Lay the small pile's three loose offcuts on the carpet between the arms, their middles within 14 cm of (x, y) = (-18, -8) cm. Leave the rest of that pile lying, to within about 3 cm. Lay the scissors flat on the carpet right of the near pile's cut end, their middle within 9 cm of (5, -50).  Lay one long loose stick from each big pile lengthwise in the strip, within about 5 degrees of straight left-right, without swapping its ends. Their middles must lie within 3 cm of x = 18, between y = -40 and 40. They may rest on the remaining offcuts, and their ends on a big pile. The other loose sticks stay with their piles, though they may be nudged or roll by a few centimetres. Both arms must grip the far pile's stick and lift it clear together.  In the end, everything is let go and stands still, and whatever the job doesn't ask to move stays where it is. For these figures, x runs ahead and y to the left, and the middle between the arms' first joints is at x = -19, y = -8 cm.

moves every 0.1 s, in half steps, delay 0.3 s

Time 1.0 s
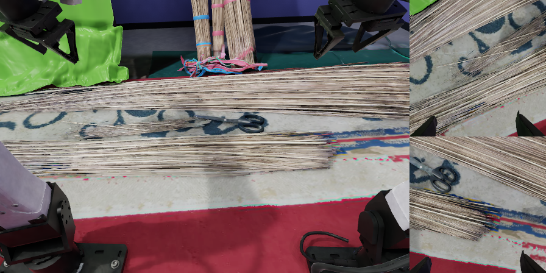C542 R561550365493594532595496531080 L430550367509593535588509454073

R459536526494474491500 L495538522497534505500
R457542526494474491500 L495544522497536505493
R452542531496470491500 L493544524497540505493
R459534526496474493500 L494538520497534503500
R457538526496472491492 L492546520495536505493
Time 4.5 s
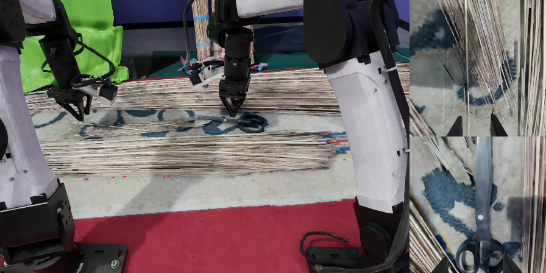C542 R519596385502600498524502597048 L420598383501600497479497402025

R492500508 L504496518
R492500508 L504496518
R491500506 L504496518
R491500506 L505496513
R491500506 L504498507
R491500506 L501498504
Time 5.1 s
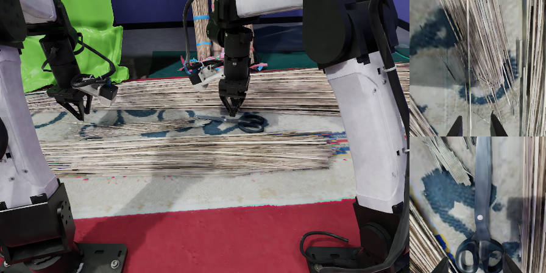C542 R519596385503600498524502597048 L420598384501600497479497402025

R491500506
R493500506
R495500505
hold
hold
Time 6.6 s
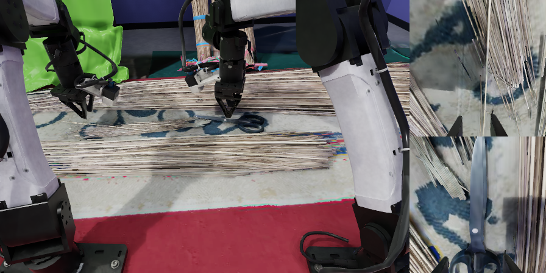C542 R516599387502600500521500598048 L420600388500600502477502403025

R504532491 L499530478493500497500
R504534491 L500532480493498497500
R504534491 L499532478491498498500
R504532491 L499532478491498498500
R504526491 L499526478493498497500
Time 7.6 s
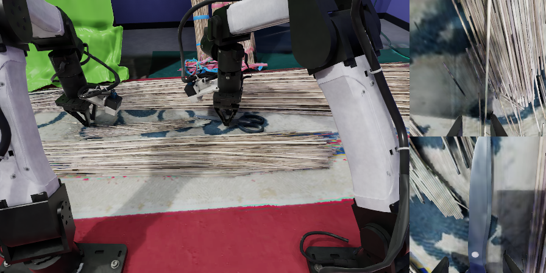C542 R515605387502600499521500598048 L420606388500600501476501403025

R503508495 L500512480493498497500
R503508495 L500512480493498497500
R503508495 L500510482
R503506495 L502510483
R503506495 L502510483
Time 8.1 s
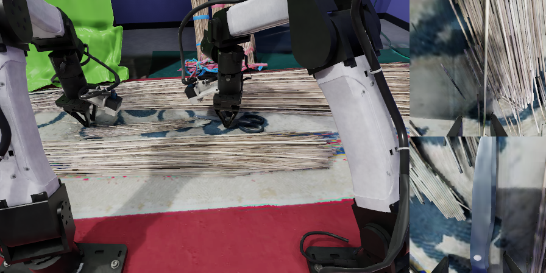C542 R516606387503600499521501598048 L420606387500600501476501403025

R502504498 L502510483
R502504498 L500510482
R502504498 L500510482
R502504498 L503508485
R502504498 L503508485
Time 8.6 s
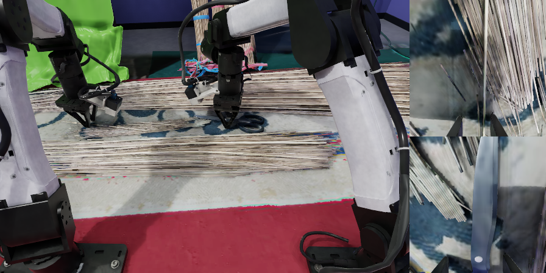C542 R516607386503600498521501598048 L420607387500600501476501403025

R502504498 L501508485
R502504498 L501508485
R502502498 L501508485
R502502498 L501508485
R502504498 L501508485
R502504498 L501508487
R502504498 L501508487
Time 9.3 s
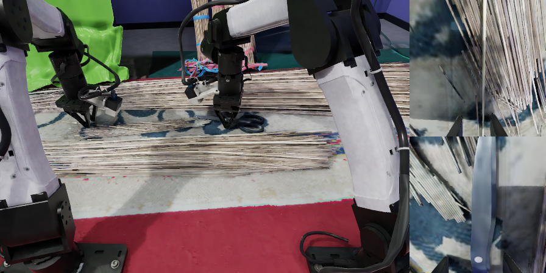C542 R516607386503600499522501597048 L420607387500600500476500403025

R502502498 L501508487
R502502498500500500487 L501506487498498498493
R502502498500500500487 L501504487496498499493
R500502492496500501460 L502504489496498499479
R499502488495500503464 L503504493498500498482
R499502488495500503480 L503504495
R499502488495500503480 L503504495
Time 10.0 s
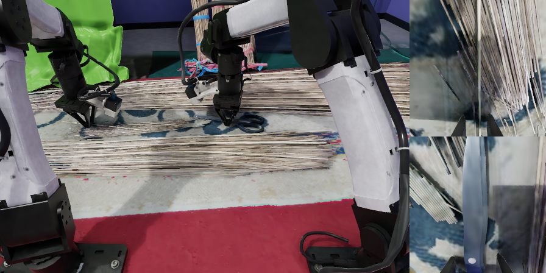C542 R516607388504600501523498597028 L420607386500600500476500403011

R499502488495500503480 L503504495
R499502488495500503490 L503504495
R499494488494500501490 L503496497
R499486488495500503490 L503488497
R498468492 L502470502
R499450494 L502452508
R495426503 L499428525506498501499
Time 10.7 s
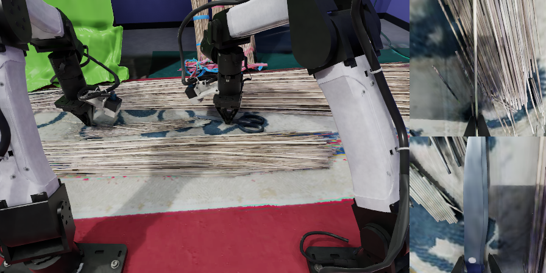C542 R516607388504600501523498597020 L420607386500600499476499403002

R488406519506500507490 L496410536511498502500
R486394521508500508490 L497402533513498501499
R488394521508500508490 L497396533513498501500
R489414517508500508490 L498410527513498501500
R491434514506500509490 L498424527515498501499
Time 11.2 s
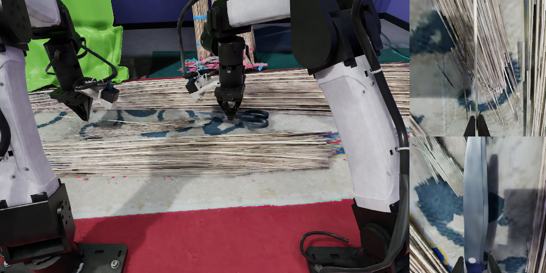C542 R517599385506600496523503597020 L420599384501600493476494403002

R493466508503500505490 L498454519513498501499
R493486508503500505490 L498472519513498501500
R495498505 L500482516511498502500
R497504503 L501488514511498502499
R498508500 L499494513511498502500
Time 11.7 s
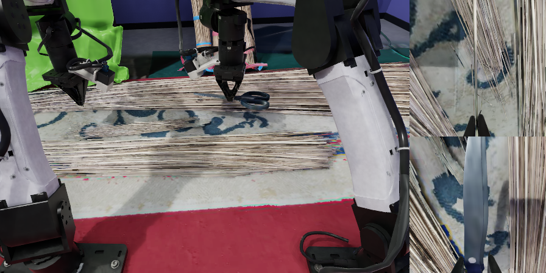C542 R516588387505600498522501597020 L420590386501600494476494403002

R498504500 L500496508508498500500
L500488508506498501499
R498492500 L500482508508498500499
R496488501 L500480510508498500499
R497488503 L500482510508498500499
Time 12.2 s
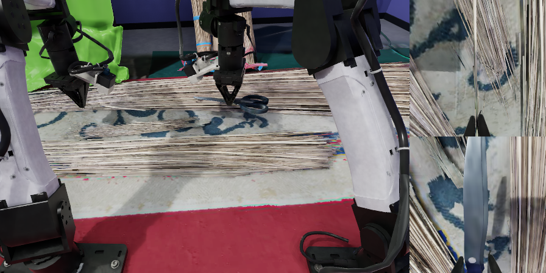C542 R516591387505600498522501597020 L420592386501600495476495403002

R497486503 L500480510508498500499
R497486503 L500480510508498500499
R497486503 L502480510508500500499
R497486503 L502480510508500500499
R497486503 L500480510508498500499
R497486503 L500480510508498500499
R497486503 L500480510508498500499
R497486503 L502480510508500500499
R497486503 L500480510508500500499
R497486503 L500480510508498500499
R497486503 L500480510508498500499
R498488502 L502480510508498500499
R499488504 L502480510508500500499
R499488504 L500480510508500500499
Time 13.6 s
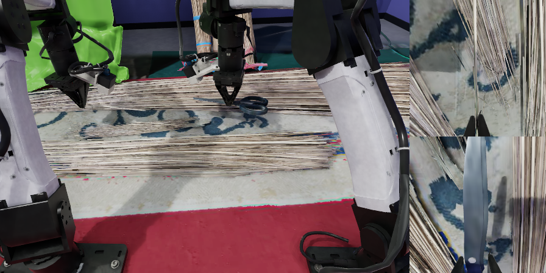C542 R516591387504600497523502597020 L420592386502600495476495403002

R498488502 L500480510508498500499
R523488493502516502490 L516480490509500502499
R547490481502534502490 L533480472509500502499
R571488468502544502490 L547472453509500502499
R582480465504548501490 L556460455513500503499
R575478467504542501490 L551460460515498503499
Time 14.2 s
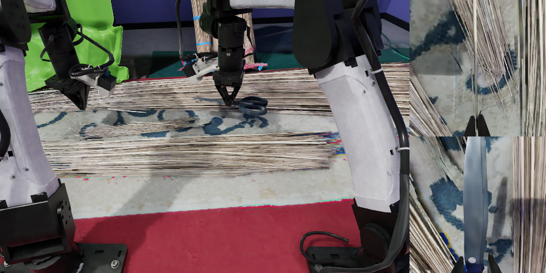C542 R516592386503600497525502597020 L421594384502600493476494403002

R572484465502540500490 L548466459513496501499
R576490463502540500490 L551472454511494502499
R574494465502538500490 L550472458511496502499
R576490465504538501490 L552472458513496501499
R576490463504540501490 L553474453513494501499
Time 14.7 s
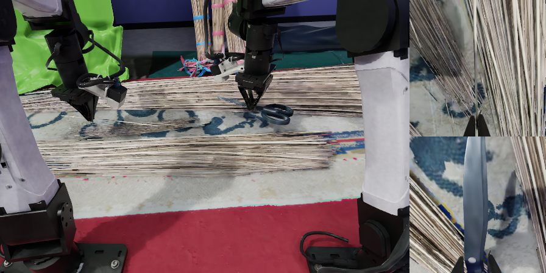C542 R531591379503600497550502587020 L431593371502600493474494404002

R572492464502538500490 L550476456513494501499
R574494463502538500490 L550476456513494501499
R576496463502538500490 L551478454513494501499
R571496462502536500490 L550478456512494499499
R572496464502538500490 L550478456512492499499
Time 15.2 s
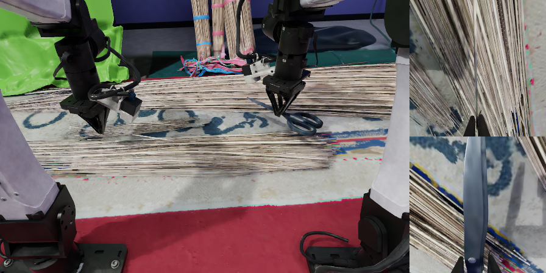C542 R547590373502600496570501572020 L442592359501600493472494404002

R575496461502538500490 L553480453510492500499
R571498462502536500490 L551482454510492500499
R571498462502536500490 L551484452510492500499
R573500461502536500490 L551484446508490498499
R569500462502536500490 L548484448506490499499
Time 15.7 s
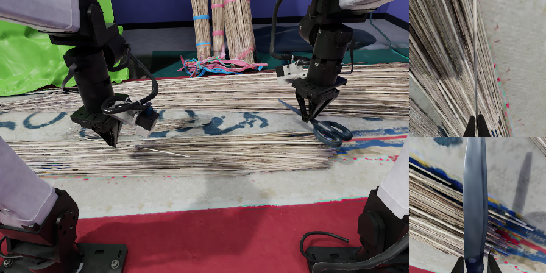C542 R562590365501600496585501552020 L452591347500600496470496405002

R569500460502536498490 L547484446506488499499
R571500460502536498490 L551486444506488499499
R569502460502534498490 L547486446508488498499
R571502460502534498490 L547486446507486496499
R572502457502536498490 L549486444505486497499
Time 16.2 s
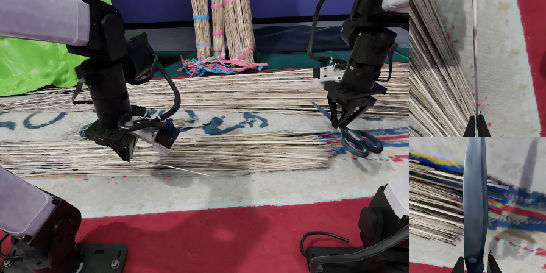C542 R577589359500600496595501530020 L463590335499600497468496405002

R569502460500534498490 L547486446505486497499
R569504460500534498490 L549492444505486497499
R570506458500534498490 L551498442505486497499
R567506459500532498490 L546498447505484497499
R563520459500534498490 L543516456505484495499
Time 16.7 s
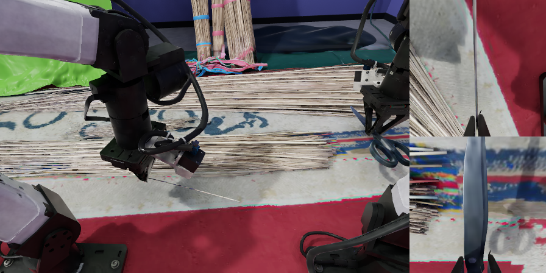C542 R593589352499600497600501506020 L473590323499600498466497406002

R563532461500534498490 L543534462505484495499
R557538461498532500490 L535540464503486497499
R536552467495526503490 L521536477502486498499
R515562474493518504490 L514528491503488495499
R503562479491514506490 L510524498503490497499
